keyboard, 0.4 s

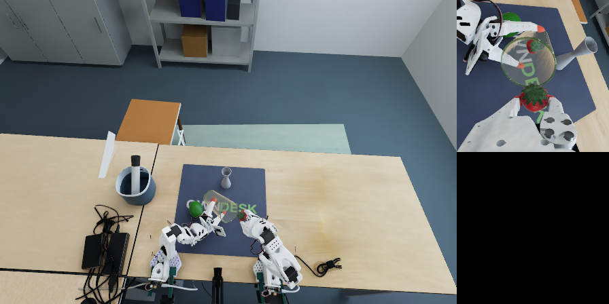R 75 828 271, -38 74 56, 35 -44 83, 30. L -2 898 319, 78 4 62, 30 85 -44, 71. Camera 971, 2 83 55, 100 -3 0

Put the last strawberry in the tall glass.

R> a25 f3 s3 i1 q3 j8 x30 L> x41
